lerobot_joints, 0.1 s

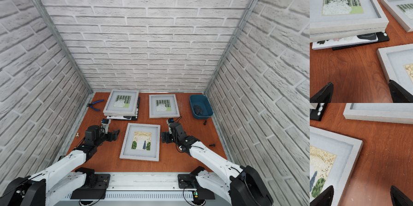R joints 31 66 31 -16 1 19, 261 -150 87, 55 32 -78, 27 -94 -20, 86. L joints -9 61 15 10 7 0, 294 232 82, 77 -25 -59, -25 -96 8, 83. Camera -45 -57 802, 63 -1 -78, 0 -100 1
{"right_j1.pos": 31.1, "right_j2.pos": 65.7, "right_j3.pos": 31.3, "right_j4.pos": -16.0, "right_j5.pos": 1.2, "right_j6.pos": 18.6, "right_grip.pos": 91, "left_j1.pos": -9.0, "left_j2.pos": 61.4, "left_j3.pos": 15.3, "left_j4.pos": 10.0, "left_j5.pos": 7.2, "left_j6.pos": -0.2, "left_grip.pos": 89}

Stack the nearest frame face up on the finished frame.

{"right_j1.pos": 41.9, "right_j2.pos": 63.1, "right_j3.pos": 27.1, "right_j4.pos": -9.1, "right_j5.pos": 10.3, "right_j6.pos": 27.4, "right_grip.pos": 91, "left_j1.pos": -15.6, "left_j2.pos": 56.6, "left_j3.pos": 15.3, "left_j4.pos": 0.3, "left_j5.pos": 9.1, "left_j6.pos": -3.1, "left_grip.pos": 87}
